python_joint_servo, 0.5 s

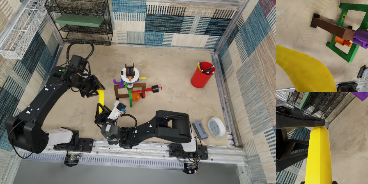R joints 89 113 57 51 61 62, 157 157 181, 88 46 -6, 20 -49 -85, 24. L joints -14 69 64 -63 25 -47, 235 174 196, 21 -49 -85, 42 -74 53, 39. Camera -184 -28 946, 49 1 -87, 6 -100 2
right.servo_j([1.550, 1.976, 0.996, 0.889, 1.066, 1.091])
right.gripper.move(0.024)
left.servo_j([-0.250, 1.205, 1.113, -1.096, 0.439, -0.823])
left.gripper.move(0.039)

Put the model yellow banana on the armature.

right.gripper.move(0.000)
left.servo_j([-0.162, 1.193, 1.252, -1.283, 0.472, -0.730])
left.gripper.move(0.040)
